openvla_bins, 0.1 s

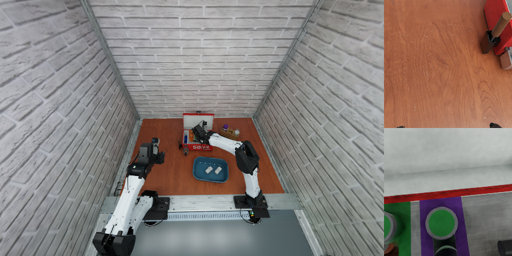R 88 60 972, 10 -9 99, 99 11 -9, 23. L -209 161 778, 8 -9 99, 99 9 -7, 60. Camera 906, 0 -63 -77

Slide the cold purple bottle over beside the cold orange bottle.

128 129 127 128 128 127 0 128 128 128 128 128 128 164
